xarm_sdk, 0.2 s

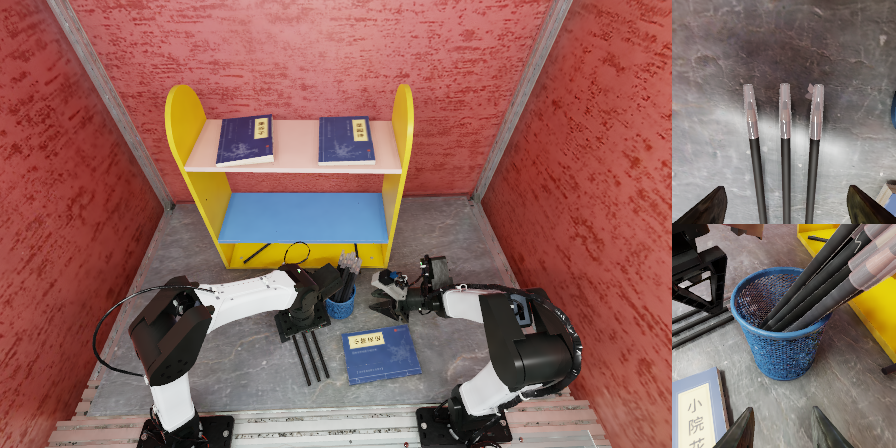R 282 -136 79, 23 85 -48, 96 -27 -1, 37. L 221 54 54, 7 5 -100, 34 -94 -2, 79. Camera -125 -22 855, 66 -2 -75, -3 -100 0
right.set_servo_cartesian([281.6, -136.1, 78.5, -178.4, -61.4, 72.9])
right.set_gripper_position(342)
left.set_servo_cartesian([221.4, 54.4, 53.7, -178.7, -5.0, 19.9])
left.set_gripper_position(718)

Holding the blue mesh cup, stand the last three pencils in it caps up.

right.set_gripper_position(724)
left.set_servo_cartesian([241.6, 62.1, 36.6, -179.1, -1.6, 19.6])
left.set_gripper_position(728)
